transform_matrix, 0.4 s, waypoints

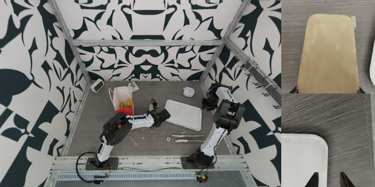R 359 -454 76, -1 0 -100, -32 -95 0, 33. L 312 -43 54, 65 -2 -76, -5 -100 -2, 60. Camera -131 69 882, 63 -1 -78, -1 -100 1
right matrix: 0.949 -0.316 -0.009 0.359 -0.316 -0.949 0.002 -0.454 -0.009 0.001 -1.000 0.076; gripper: 0.033
left matrix: 0.757 -0.052 0.651 0.312 -0.049 -0.999 -0.022 -0.043 0.651 -0.016 -0.759 0.054; gripper: 0.060

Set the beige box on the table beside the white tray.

right matrix: 0.947 -0.320 -0.008 0.359 -0.320 -0.947 0.000 -0.454 -0.007 0.003 -1.000 0.076; gripper: 0.034
left matrix: 0.723 0.007 0.691 0.318 -0.004 -1.000 0.014 -0.037 0.691 -0.013 -0.723 0.026; gripper: 0.020
